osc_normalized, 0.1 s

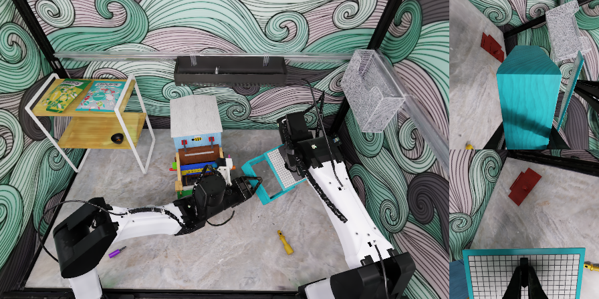R 341 -274 290, 57 -25 -78, -79 -44 -43, 8. L 308 -155 219, 58 -79 -19, -19 -36 91, 39. Camera -124 -68 885, 65 1 -76, 1 -100 0

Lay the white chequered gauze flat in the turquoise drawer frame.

[-0.004, 0.009, -0.016, 0.000, 0.000, 0.000, 1.00, 0.000, 0.000, 0.000, 0.004, -0.002, -0.002, 1.00]
